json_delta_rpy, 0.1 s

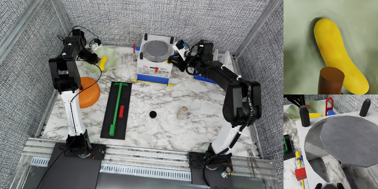R 469 -88 211, 43 82 -37, 90 -44 6, 17. L 537 367 71, 36 -23 -91, -50 -86 2, 17. Camera -161 22 871, 51 3 -86, 9 -100 1

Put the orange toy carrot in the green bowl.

{"right": {"position": {"x": -0.8, "y": 0.2, "z": 0.0}, "rotation": {"roll": 0.0, "pitch": 0.0, "yaw": -4.1}, "grip": 0.00}, "left": {"position": {"x": 0.2, "y": 0.0, "z": -6.1}, "rotation": {"roll": 0.0, "pitch": -0.2, "yaw": 0.0}, "grip": 0.00}}
